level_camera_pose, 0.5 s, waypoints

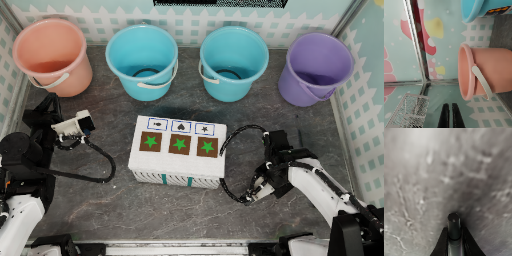R 276 860 204, 5 100 2, -58 1 81, 16. L -329 633 366, -1 3 100, -2 100 -3, 0. Camera 873, 4 91 42, 100 -5 0
R569715301505600502442501581016 L418658341499503600498600497000

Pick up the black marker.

R569714301505600502442501581000
